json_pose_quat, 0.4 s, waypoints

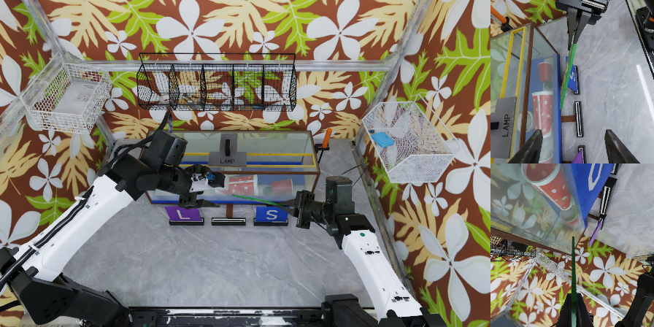R 276 -157 220, 44 79 -42, -85 21 -48, 4. L 257 22 312, 15 -71 -68, -95 9 -30, 56. Camera -118 -54 895, 63 0 -77, -1 -100 0
{"right": {"position": [0.276, -0.157, 0.220], "rotation": [0.520, -0.613, 0.580, 0.134], "gripper": 0.004}, "left": {"position": [0.257, 0.022, 0.312], "rotation": [0.179, 0.574, -0.716, 0.355], "gripper": 0.056}}

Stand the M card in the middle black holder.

{"right": {"position": [0.265, -0.140, 0.231], "rotation": [0.504, -0.606, 0.539, 0.297], "gripper": 0.000}, "left": {"rotation": [0.179, 0.575, -0.716, 0.354], "gripper": 0.057}}
